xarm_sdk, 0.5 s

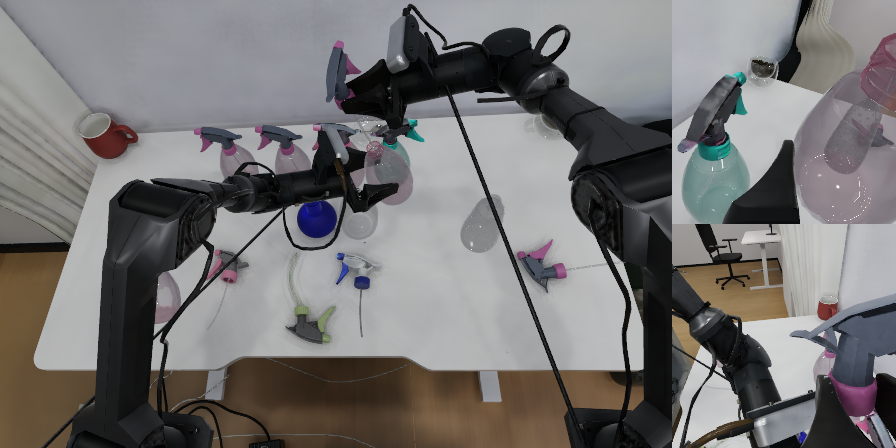R 478 24 362, 9 95 -31, 99 -11 -6, 29. L 448 -23 196, 27 -94 -21, -93 -31 20, 75. Camera 2 -1 850, 47 9 -88, 0 -100 -10
right.set_servo_cartesian([477.7, 23.8, 362.0, -169.7, -71.9, 73.9])
right.set_gripper_position(251)
left.set_servo_cartesian([447.9, -23.3, 195.9, 136.5, -73.4, -29.5])
left.set_gripper_position(640)

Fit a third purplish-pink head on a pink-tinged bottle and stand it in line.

right.set_servo_cartesian([475.9, 20.4, 359.0, -170.0, -72.8, 73.8])
right.set_gripper_position(0)
left.set_servo_cartesian([448.1, -23.3, 196.2, 136.9, -73.3, -29.9])
left.set_gripper_position(301)
